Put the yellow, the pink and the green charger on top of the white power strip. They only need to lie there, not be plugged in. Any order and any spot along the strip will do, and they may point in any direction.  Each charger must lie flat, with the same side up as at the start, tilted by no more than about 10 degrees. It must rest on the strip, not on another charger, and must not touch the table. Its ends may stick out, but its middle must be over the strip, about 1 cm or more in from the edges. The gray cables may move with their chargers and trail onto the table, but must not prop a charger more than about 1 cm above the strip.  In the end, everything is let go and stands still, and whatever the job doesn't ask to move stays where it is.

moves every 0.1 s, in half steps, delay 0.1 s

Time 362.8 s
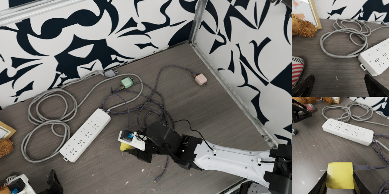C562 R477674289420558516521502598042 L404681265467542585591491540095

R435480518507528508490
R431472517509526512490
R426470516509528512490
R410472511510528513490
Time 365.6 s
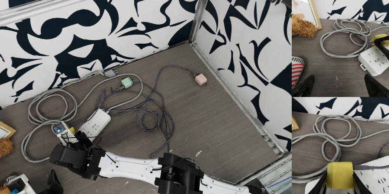C562 R424682302449555566580501561042 L404681265467542585591491540095

R536480506499520494490
R531472506501518496490
R528466507502518497490
R527462508504518498490
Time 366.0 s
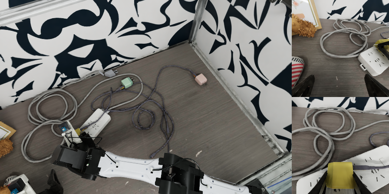C562 R429684302456560567584501554042 L404681265467542585591491540095

R529464508502518497490
R531470506504518495490
R525468507505514497490
R519468508507512498490
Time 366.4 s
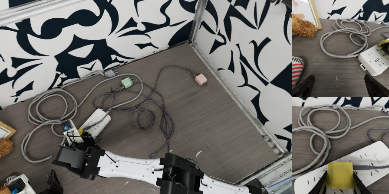C562 R431684302460563567587501550042 L404681265467542585591491540095

R514468508510510497490
R512466507510508497490
R511466509510508500490
R511472509510508497490
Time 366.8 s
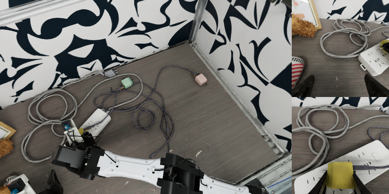C562 R431683302461563567587502549042 L404681265467542585591491540095

R512474507510508497490
R512472507510508497490
R511474509510506497490
R511474509510506497490
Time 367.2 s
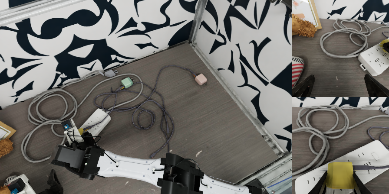C562 R432683302461563567587502549042 L404681265467542585591491540095

R511474509511506499490
R511474509511506499490
R511474509511506499490
R511474509511506499490
R509474507511506499490
R509474507508506499490
R508472506508506499490
R508472506508506499490
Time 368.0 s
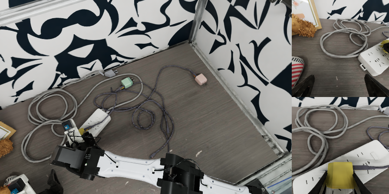C562 R432683302462563568588501548042 L404681265467542585591491540095

R508472506508504499490
R508472506508504499490
R506472505508504499490
R506474505507504501490
R508474506507504501490
R508474506508504499490
R508474506508504499490
R505472507507504501490
R505472507507504501490
R505472507507504501490
R505472507507504501490
R508478506507504501490
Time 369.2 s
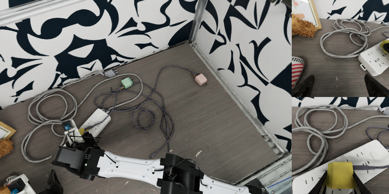C562 R432683302462562568588500548042 L404681265467542585591491540095

R506484505507504501490
R505490504506504499490
R503496502
R504502501
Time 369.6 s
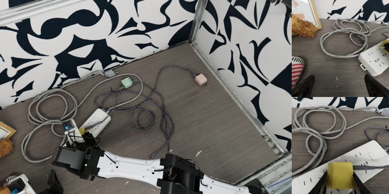C562 R433683302463561570588499547042 L404681265467542585591491540095

R504506501
R504512501
R504512501
R503510502
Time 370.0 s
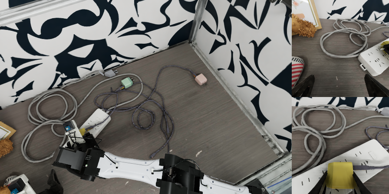C562 R433685302464561570588499547042 L404681265467542585591491540095

R502512501
R504516501
R506520499
R507526498
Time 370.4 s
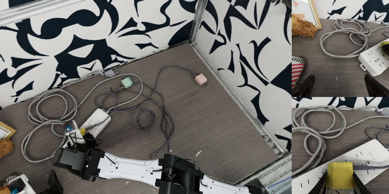C562 R432685303463559572589500546042 L404681265467542585591491540095

R500500500500500500490
R500500500500500500490
hold
hold
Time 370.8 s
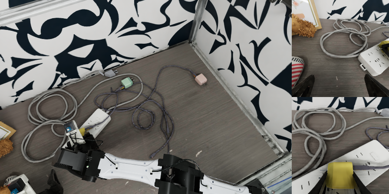C562 R432685303463558572589501546042 L404681265467542585591491540095

R500500500500500500524
R500500500500500500524
R500500500500500500522
hold
hold
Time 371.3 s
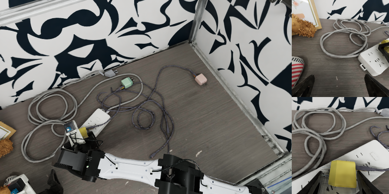C562 R432685303463558572589501546064 L404681265467542585591491540095

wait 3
R504482495
R506464489
R512428481
R518392474
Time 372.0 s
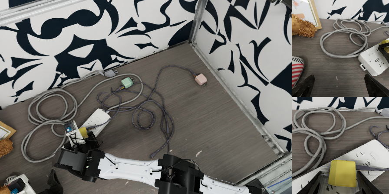C562 R433685302463559572589499546064 L404681265467542585591491540095

R524384483
R531392496499502504500
R542430515497502500500
R551472525495502493500
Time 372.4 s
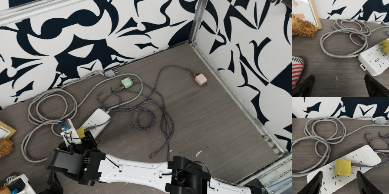C562 R434670299460557572588502547064 L404681265467542585591491540095

R559502531493502489500
R561508543492500491500
R563496549492500494500
R560478550491498498500
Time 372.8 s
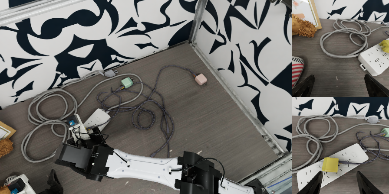C562 R443670303465562571589498546064 L404681265467542585591491540095

R562468551492496501500
R566468552492494501500
R552478541492494501500
R552484541493494499500
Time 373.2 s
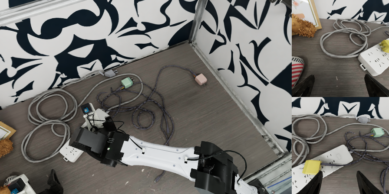C562 R455667312467565568589499545064 L404681265467542585591491540095

R556490539491494498500
R569494542490494497500
R576490549490494497500
R575486551490494500500
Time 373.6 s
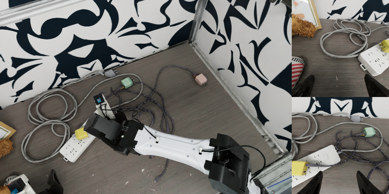C562 R465667318468569565589498545064 L404681265467542585591491540095

R574488548491492498500
R549492528493492499500
R549498525493492499500
R555504528491492498500
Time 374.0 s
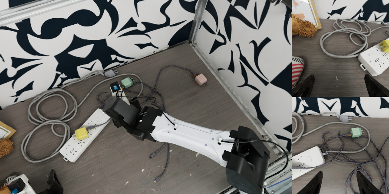C562 R476665326469571563589499545064 L404681265467542585591491540095

R570508534490492497500
R557500532493494499500
R557498532493494499500
R556502529493492499500
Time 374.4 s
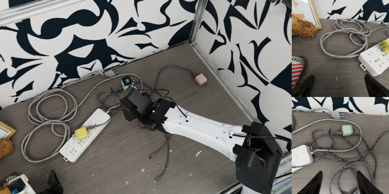C562 R486667332471574560589499545064 L404681265467542585591491540095

R568508530491490498500
R554506525493492499500
R557504527493492499500
R556504526493492499500
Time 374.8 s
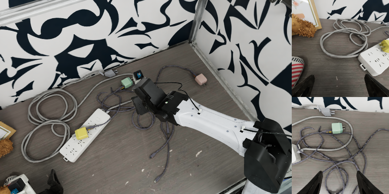C562 R495668337472577558589498546064 L404681265467542585591491540095

R569508529491490498500
R556506523493492499500
R557508524491492498500
R557508522491490498500
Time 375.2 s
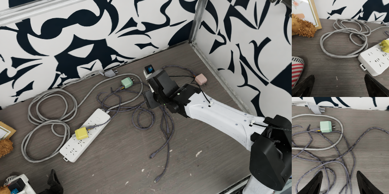C562 R505669342473579555589498546064 L404681265467542585591491540095

R569512526490490497500
R559512516490492497500
R562514515488492496500
R563516514487490497500
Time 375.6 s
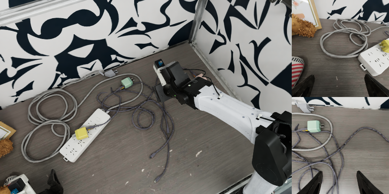C562 R515670349474580554589498546064 L404681265467542585591491540095

R574516520485490496500
R559514516488492496500
R558514517488492496500
R555514520487490497500
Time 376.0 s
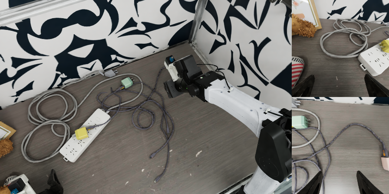C562 R527671353476583550588498547064 L404681265467542585591491540095

R565516528487490497500
R554522522487492497500
R556534519485492496500
R555538518482490496500
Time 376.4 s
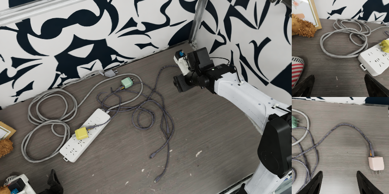C562 R536670358476584549588497547064 L404681265467542585591491540095

R563536527481490498500
R554528522484492498500
R556530519484492498500
R556532516483490499500
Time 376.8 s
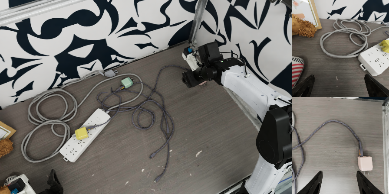C562 R547672364479586546588496548064 L404681265467542585591491540095

R560534521481490498500
R552534515483492499500
R547532509483492499500
R533532500483492502500
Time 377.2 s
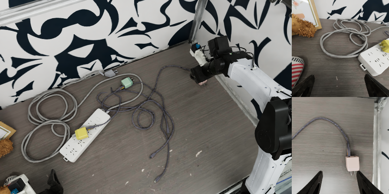C562 R555674369480588543587496549064 L404681265467542585591491540095

R530528503483492502500
R529530502485494503500
R526530500485494503500
R519530495485494503500
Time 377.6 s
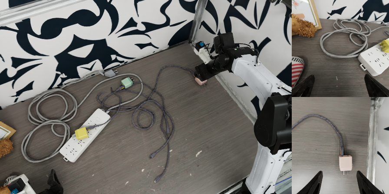C562 R560674372481589541586496550064 L404681265467542585591491540095

R517528495486494505500
R517526495486496505500
R517526495486496505500
R515526497486496505500
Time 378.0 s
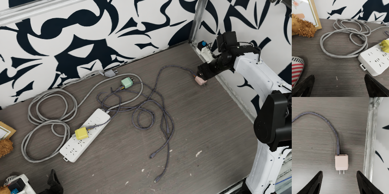C562 R563675373481590539586496551064 L404681265467542585591491540095

R511526493488496506500
R506526489488496506500
R501526488488498506500
R500526487488498506500
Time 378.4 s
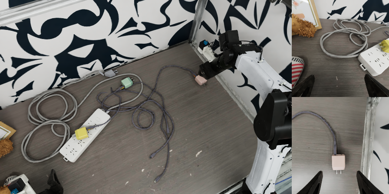C562 R564675374481590539586496551064 L404681265467542585591491540095

R499526489489498504500
R500526490489498504500
R500526490489498504500
R500526490489498504500
R500526490489498504500
R500526490489498504500
R500522490491498505500
R501512493493498505500
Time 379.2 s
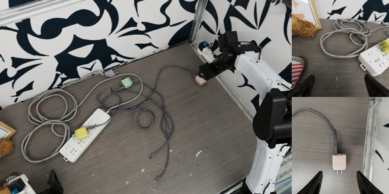C562 R564678373480591535585499552064 L404681265467542585591491540095

R501502496
hold
hold
hold
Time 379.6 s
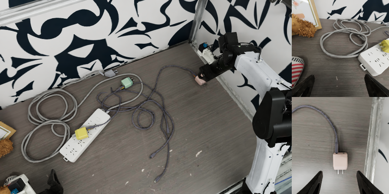C562 R564678372479592534585500552064 L404681265467542585591491540095

hold
R499516502
R498534503
R495552506
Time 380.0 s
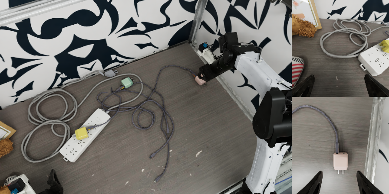C562 R564679373478591534585500552064 L404681265467542585591491540095

R495566506500498500500
R493566505
R493546505
R494534508
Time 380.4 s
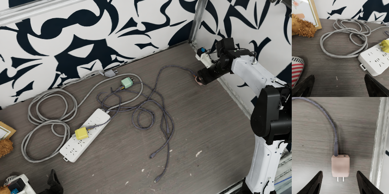C562 R564687373479592533585501553064 L404681265467542585591491540095

R493528509
R492530507
R492536501
R491536498
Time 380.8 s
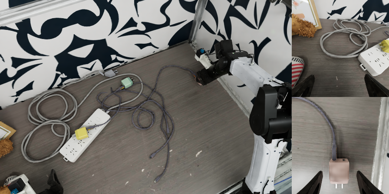C562 R564690374478591534585500553064 L404681265467542585591491540095

R491534498
R492532501
R493528499
R494524498
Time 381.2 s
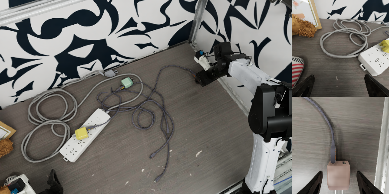C562 R564692375478591535585500553064 L404681265467542585591491540095

R494520495
R494516495
R494516495
R494516495
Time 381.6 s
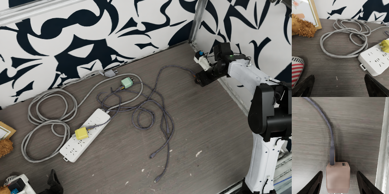C562 R564693375478591535585500553064 L404681265467542585591491540095

R494516495
R494516495
R494516495
R495514493
R495510496
R496504499
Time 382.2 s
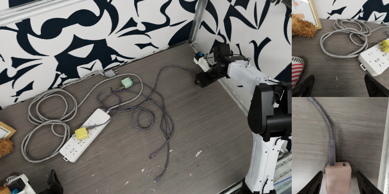C562 R564695374478591534585501553064 L404681265467542585591491540095

R496500502
R496500499
R496500499
R496500499
R496500499
R496500499
R496500499
R496500499
R496500499
R496500499
R496500499
R496500499
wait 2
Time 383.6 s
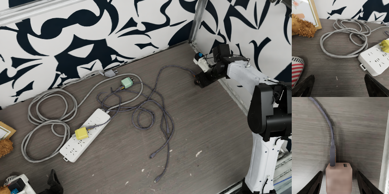C562 R564695375478591534585500553064 L404681265467542585591491540095

hold
R501500498498500499460
R503500500498500499460
R503500500498500499460
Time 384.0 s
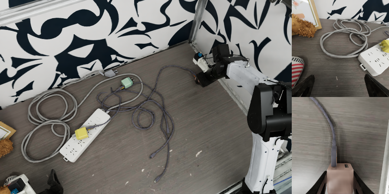C562 R563695375478591534585500553042 L404681265467542585591491540095

R501500498498500499463
R503500500498500499463
R503500500500500500463
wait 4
R501474498
R501446498
R494418482498504499490
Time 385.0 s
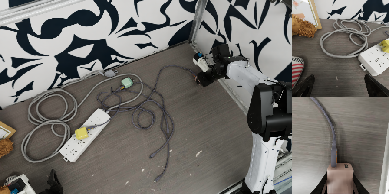C562 R563695374478592533585501553037 L404681265467542585591491540095

R485388470500508500490
R473390451504518501490
R463394438510526500490
R471422449509524502490
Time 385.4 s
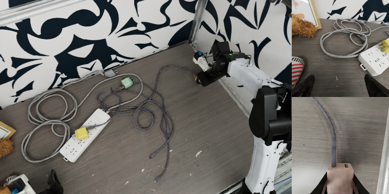C562 R560686367480593532587502549037 L404681265467542585591491540095

R473446453507526501490
R477460454510530500490
R478464447508532499490
R468452444513532500490
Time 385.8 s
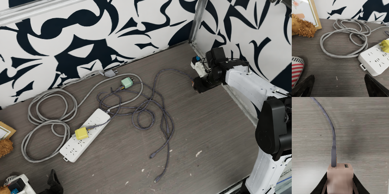C562 R556685357485594531591502541037 L404681265467542585591491540095

R463442453518534504490
R466446446516538502490
R480452467516530502490
R480456467516532502490
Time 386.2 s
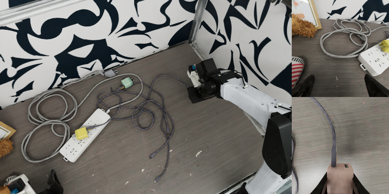C562 R548683343490594533596500529037 L404681265467542585591491540095

R480460461514534501490
R472460442512536501490
R476456463513528503490
R478458460513530503490
